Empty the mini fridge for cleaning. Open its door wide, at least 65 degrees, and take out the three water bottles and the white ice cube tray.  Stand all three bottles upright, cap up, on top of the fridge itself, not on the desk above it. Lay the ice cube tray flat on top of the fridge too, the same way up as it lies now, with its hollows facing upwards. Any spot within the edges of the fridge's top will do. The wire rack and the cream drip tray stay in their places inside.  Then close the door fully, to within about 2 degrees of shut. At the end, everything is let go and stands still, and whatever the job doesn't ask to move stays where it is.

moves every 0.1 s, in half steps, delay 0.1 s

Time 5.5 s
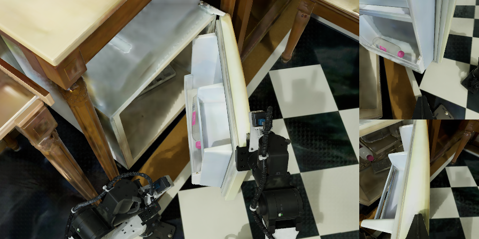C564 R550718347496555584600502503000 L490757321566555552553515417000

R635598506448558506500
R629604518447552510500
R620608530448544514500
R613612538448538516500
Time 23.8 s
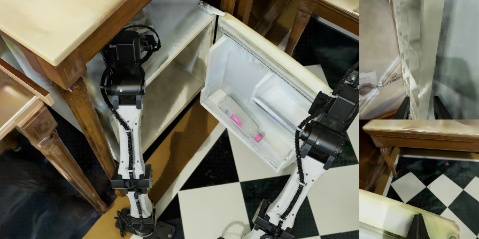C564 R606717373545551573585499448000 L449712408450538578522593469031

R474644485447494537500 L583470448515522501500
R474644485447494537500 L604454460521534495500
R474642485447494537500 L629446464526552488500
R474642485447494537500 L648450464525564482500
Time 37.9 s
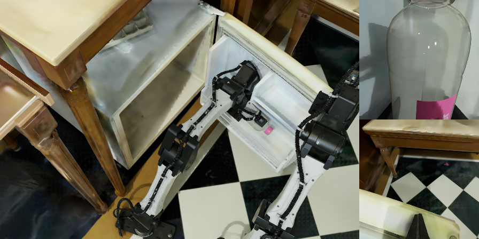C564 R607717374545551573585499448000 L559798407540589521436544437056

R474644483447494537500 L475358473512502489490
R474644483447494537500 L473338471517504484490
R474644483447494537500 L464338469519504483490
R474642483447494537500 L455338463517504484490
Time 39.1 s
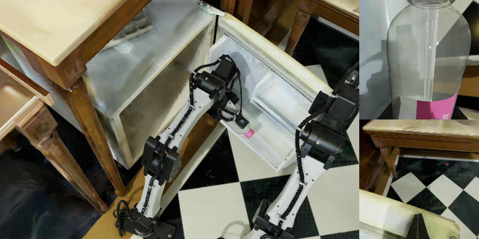C564 R607717374545551573585499448000 L534776393534593517434536434056

R493476506514496497500 L382322385520478469490
R494428508537496483500 L386324384523468466490
R451422509541478480540 L402328393523452456490
R404416510542462478540 L417330404523438446490
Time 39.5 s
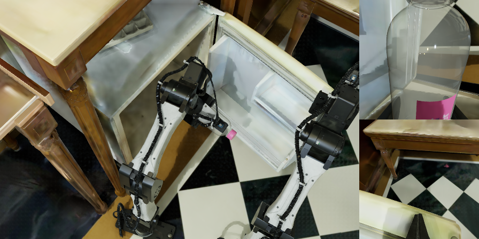C564 R607717374546546576586499449014 L515756381537587531449547428056

R355424512538444479540 L444338427518432434490
R327438515532432480517 L464342442516430427490
R321458514529426481510 L485342462514430417490
R323474514527424482500 L496330474516432410490
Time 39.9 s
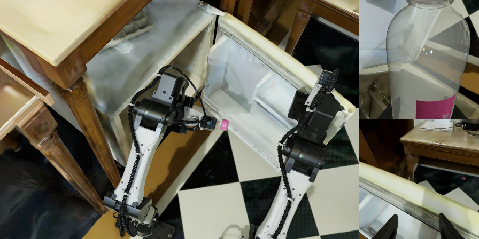C564 R583714377523536590597498476055 L506743374540579545489553416056

R325488513527422484500 L503312487521434403490
R322488512529420485500 L507294496528436397490
R324490509534420488500 L511280504533440394490
R324492509537420492500 L510272508537444391490
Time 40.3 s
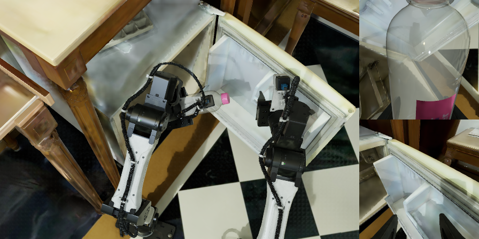C564 R556721380488533594599495514056 L506732377544569557537544418056

R331506514535422500500 L508256517542448386490
R338514518534426505500 L506246525546450385490
R348526524529432512500 L497232542554452385490
R355534529526434517500 L488222554561452388490
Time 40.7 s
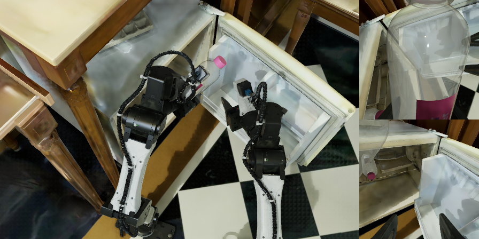C564 R531733384455527585588495548056 L509716384549549572573522436056

R361546538523440519500 L470222566573452399490
R366560543517444523500 L454222568582450410490
R366564541515448521500 L435238574590448426490
R367558536515452521500 L416248574595444441490
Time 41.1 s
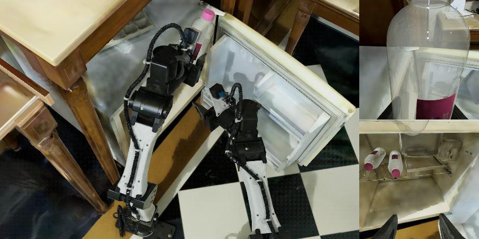C564 R511749392432522570572501570056 L510702406540527587591502458056

R368550534517460519500 L405278569593444456490
R370550532514466515500 L398296558589444467490
R381522535513476513500 L401318525581450476490
R393498543513484511500 L409334496573460479490
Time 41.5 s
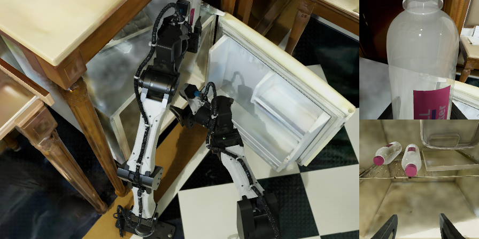C564 R491764398420519556558505581056 L504698429520510597598500480055

R416466546515492511500 L437362467564474483490
R436444545519498510500 L457390456554484486490
R464448531516502509500 L466414450543490490490
R482462520512504508500 L469436452531492493490
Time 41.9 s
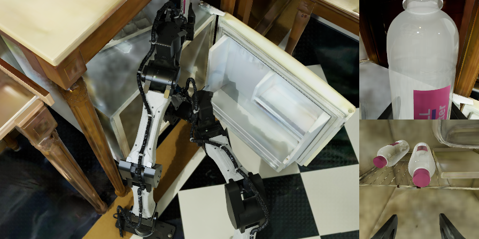C564 R479764403416516553554503584056 L501698435513498599599499487055

R491474512508504506500 L473458463521492495490
R492476510507502505500 L475480473514492499490
R492476508505500505500 L478502483506492501490
R490476509505500505500 L479524490498492502490
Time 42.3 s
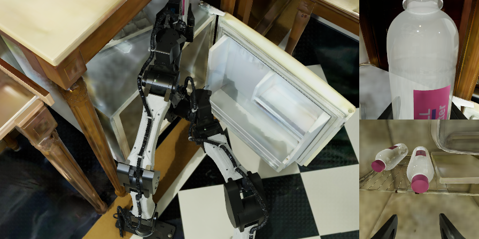C564 R479763404417515554555503584056 L500698434512491599599498487055

R491478506505500505500 L479524490497492503490
R493486504 L480522492493492504490
R497494503 L480522492491492504490
R500496502 L480522492489492505490
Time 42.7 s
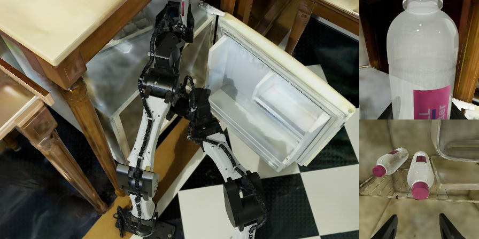C564 R478760404417512554555502584056 L500698434512488599599497488055

L480522492489492505490
L480524492487492505490
L482522492487492505490
L482520492489492505490
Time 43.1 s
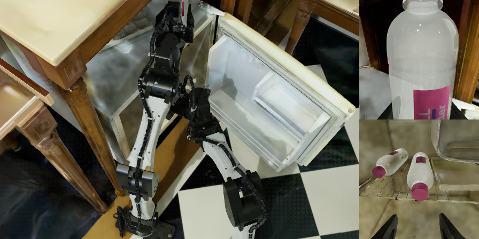C564 R478760404417512554555502584056 L500698434512487599599497488055

L482520492489494505490
L484520493489494505490
L487520495489494505490
L489520498489496505490
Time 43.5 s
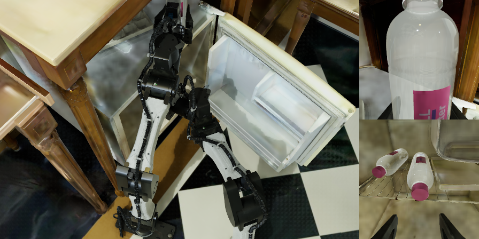C564 R478760404417512554555502584056 L499698433510488599599497489055

L492520500491496504490
L494520499491498504490
L494518501491498504490
L497518503490498502490
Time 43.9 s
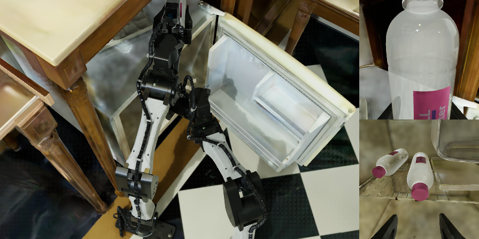C564 R478760405417512554555502584056 L498698432510489599599498490055

L497518503492498502490
L497518503492498502490
R486500511 L503512505496500501490
R472498521500502500500 L509506510500504500490
R454502533 L509506510500504500536
R442514536496504499500 L508506508500504500536
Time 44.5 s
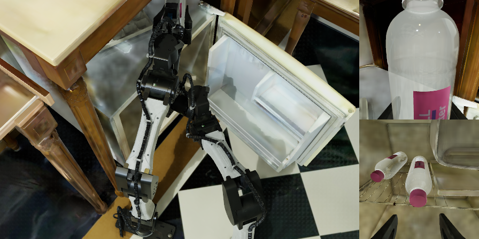C564 R475757407417509555555500583056 L498699433509490599600498490061

R446526533493504497500 L508498490500504500528
R457530528491504496500 L510458465513506495500
R478530519489504496500 L508426428521506493500
R490528510489502496500 L506400392526508490500
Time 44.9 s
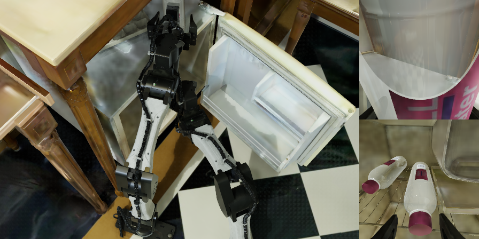C564 R468757412417508556556499583056 L497710433507504600600501493089

R497530505489502496500 L504384382530508489500
R497528503489502496500 L507378388534508488500
R497528503491500496500 L515390423534510488500
R496528501491500496500 L518410453530510489500
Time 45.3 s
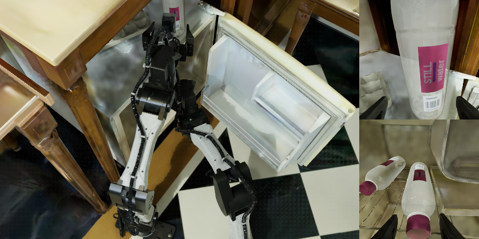C564 R468757412418509556556499583056 L494704420506502600600501494089

R494526501491500498500 L520424473526510490500
R496518499493500497500 L521426477526510490500
R496510499496500499460 L521422477528510489500
R498504498498500500460 L521418475530510489500
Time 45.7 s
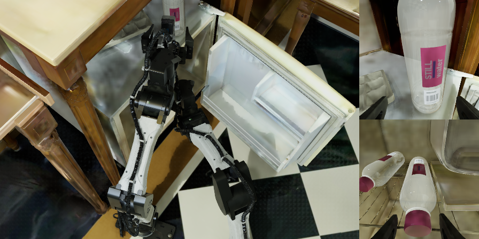C564 R467761412418512556556502583038 L494705419506504600600501494089

R500500500500500500463 L519418477530510489500
R500498500500500500472 L510418479530506489500
R500498500500500500472 L504422481528506489500
R500498500500500500472 L502428481526504490500
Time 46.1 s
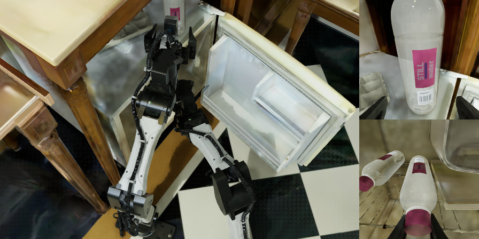C564 R467761412418512556557502582029 L496702419508500600600501492089

R514484489504500501490 L502438481523504493500
R528470477507500503490 L501454485517502494500
R543460464495498513490 L502472491511502495500
R558452450483498524490 L502488498
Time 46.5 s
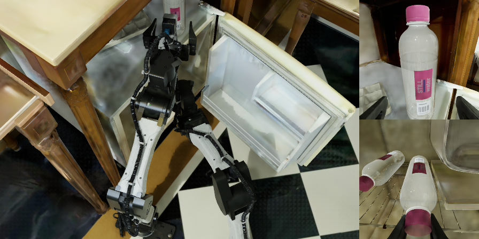C564 R468761411418512556557503582029 L496694416509490599600499491089

R567450434460496540490
R575450425446496549490 L501508504
R577442417440494559490 L501510504
R576434411437492564490 L501510504
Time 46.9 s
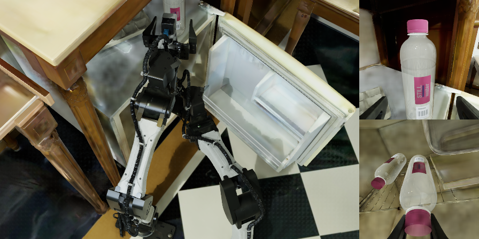C564 R477760404417513555555536575029 L496693416509488599600498490089

R573426407437490566490 L501510504
R570416404439488567490 L501510504
R570406400444488568490 L501510504
R569396396446488570490 L501510504
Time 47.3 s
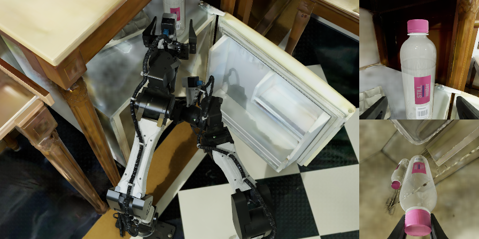C564 R489759394416510553540577550029 L496693416509488599599498490089

R568394392450488567490 L501510504
R568394392455486564490 L501510504
R563380398477490542490 L501510504
R559366407497492521490 L501508504
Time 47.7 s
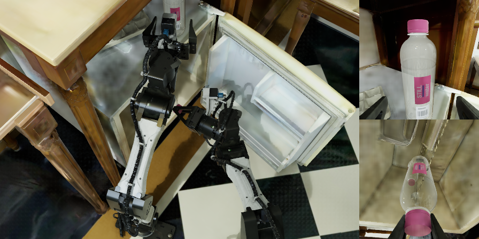C564 R499757384415507552516598512029 L496693416509488599599498490089

R547360418511494504490 L501514485495504507500
R540354423521496495490 L503518467495508513500
R534348431529496491490 L506530427497518523500
R533350429532498489490 L507536394500524535500
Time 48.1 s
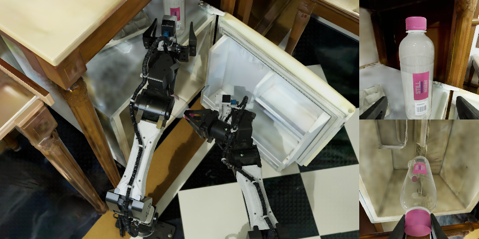C564 R506751378417517553516599495029 L497695412513490599599500487089

R532358431534498486490 L507542361508532543500
R530366434534498486490 L510544346513538548500
R530372436534500486490 L512558345519540549500
R531376440535502484490 L513568351523540548500
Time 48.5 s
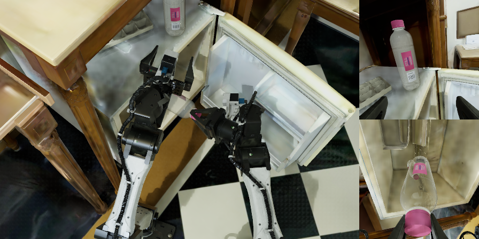C564 R511744374420526554522597488029 L496700386532487594594519471089

R532378441535504484490 L518590365526538541500
R532376441538502485490 L520600372529538537500
R529390446536500486490 L529618401540536540500
R528404453530500487490 L534622423554536547500
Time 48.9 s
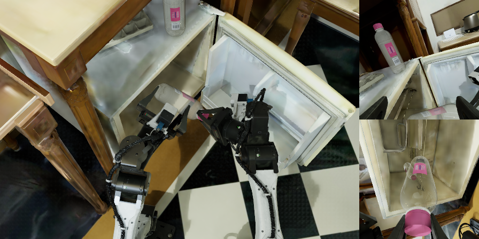C564 R516738370425534557529594482029 L496716363549482585583538460089

R531414456526502486490 L539614475566530557500
R534420461521504485490 L536596512576524563500
R536426469519504483490 L527552531582518561500
R535436474517502484490 L515524540583512557500
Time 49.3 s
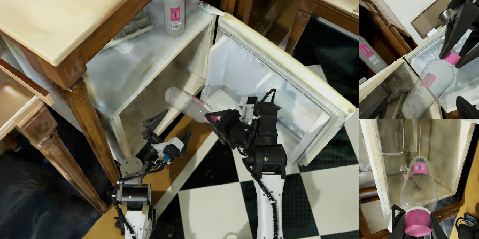C564 R522734365432543559535590475029 L500738365566478572564566462089

R522442479522498489490 L506500534574506545500
R510446479525494494490 L501494522562504537500
R498442484530490497490 L499488504547500524500
R493434489535488500490 L497488497532498515500
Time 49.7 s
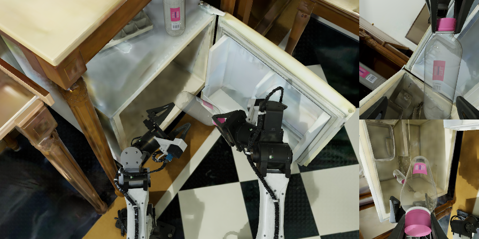C564 R525736363437551558539586466029 L501739371574472561549585480089

R492426494539488501490 L495498497518496508500
R493424495541488501490 L493506504508496506500
R491426496539488501490 L492514510503494503500
R488432494536488504490 L491516512498494502500
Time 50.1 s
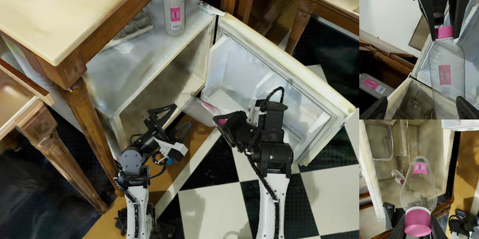C564 R526734363437551559540586469029 L502737369575469558546588487089

R487442495532488505490 L492516512498494500500
R489452496526492504490 L492510512
R494466501519494502490 L496506509
R497482507511498502490 L495502507
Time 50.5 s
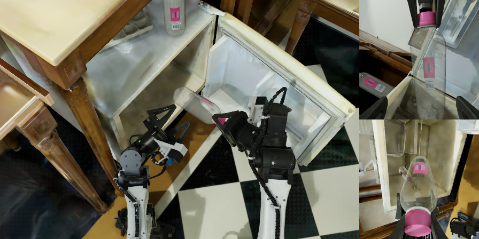C564 R524727362433542561540590481029 L501738370575470559545588488089

R500496510 L497500505
R504502509 L497500503
R504506507 L497500503
R503508505
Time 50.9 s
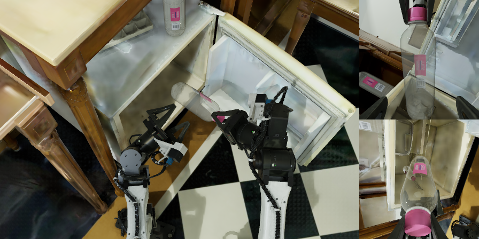C564 R524725362433540562539591485029 L501738371574470560545588488089

R503510505
R503510505
R503508505
R503508505
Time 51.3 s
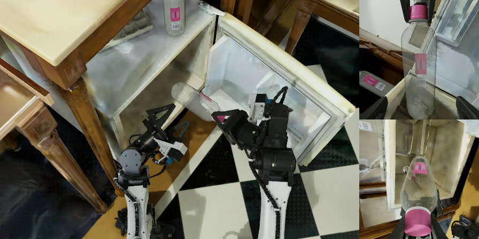C564 R524725362433540562539591485029 L501738371574470560546588488089

R503508505 L510498508496502499500
R503508505 L522498516495502497500
R503508505 L535494527493502495500
R503508505 L544486533495502497500
R503508505 L543474537
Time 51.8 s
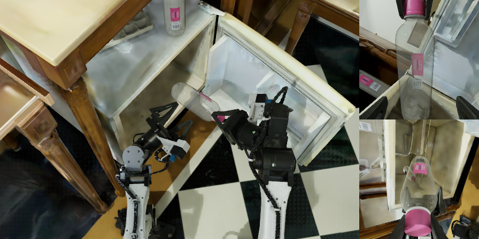C564 R524725362433540562539591485029 L505741374575471560547586483089

R503508503 L541460538
R501508504 L536456533506496501500
R500506502 L535458527506496501500
R496504501 L523464513506498501500
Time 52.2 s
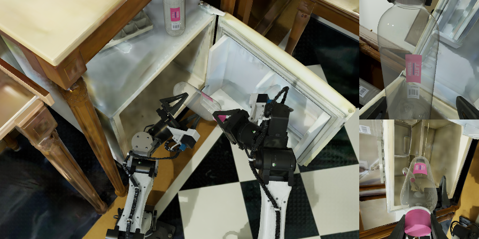C564 R525726363434540563540590483029 L511740381574473562548586481089

R496504499 L513468505508498500500
R496502499 L506470499508500500500
R495502497 L507470496508502500500
R497502497 L509470494508502500500
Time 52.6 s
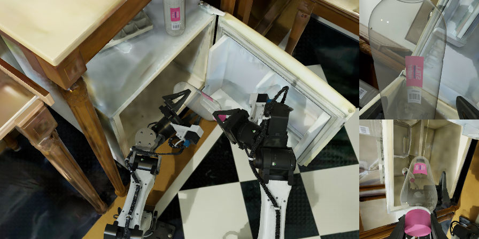C564 R525726363434541563540590483029 L512740383573473563548586482089

R497502497 L508470492508504500500
L508474492506504501460
R497502497 L505484495504502501460
L505496497500502502460
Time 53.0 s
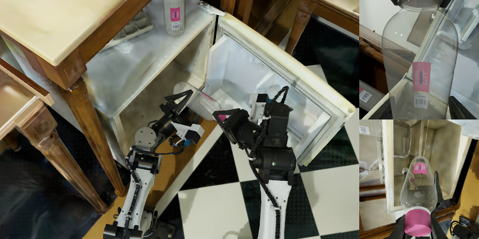C564 R525726363434541563539590483029 L512736382572471562548586485057

L505500495500504502460
L505500495500504502460
L505500495500504500460
L503500495500502500460
